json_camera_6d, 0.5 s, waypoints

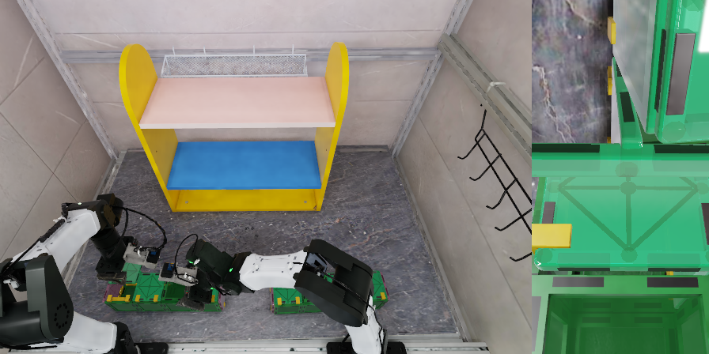R -224 304 804, -73 43 52, 1 -77 64, 81. L -390 261 825, 1 73 68, 0 68 -73, 70. Camera 888, -1 -64 -77
{"right": {"position": [-0.224, 0.304, 0.804], "rotation": [-0.679, -0.472, -0.562, 0.005, -0.768, 0.640], "gripper": 0.081}, "left": {"position": [-0.390, 0.261, 0.825], "rotation": [1.000, -0.004, -0.007, -0.002, 0.680, -0.733], "gripper": 0.070}}

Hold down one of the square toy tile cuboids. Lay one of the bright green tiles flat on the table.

{"right": {"position": [-0.224, 0.304, 0.804], "rotation": [-0.679, -0.473, -0.562, 0.006, -0.769, 0.640], "gripper": 0.068}, "left": {"position": [-0.425, 0.194, 0.814], "rotation": [0.997, 0.060, 0.052, -0.012, 0.756, -0.655], "gripper": 0.059}}
